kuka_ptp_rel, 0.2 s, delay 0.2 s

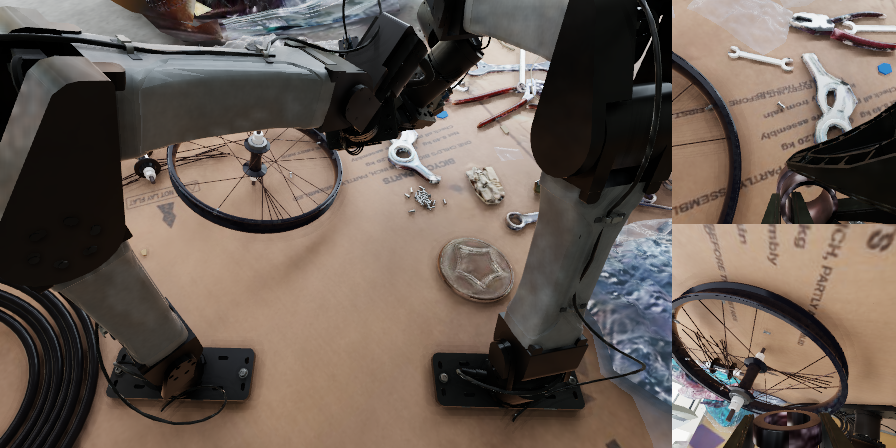R joints 12 115 96 -65 -39 70, 375 -45 131, -4 63 -78, -84 -45 -32, 37. L joints -44 98 72 -28 -23 -44, 362 -25 143, 67 -9 -74, 7 -98 18, 8. Camera -83 5 549, 53 2 -85, 2 -100 -1

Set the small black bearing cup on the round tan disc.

R: PTP_REL {A1 0.11, A2 -0.14, A3 -0.04, A4 0.10, A5 0.06, A6 -0.06}
R: GRIP(32.0)
L: PTP_REL {A1 0.05, A2 0.03, A3 0.20, A4 -0.20, A5 0.05, A6 0.04}
L: GRIP(23.0)
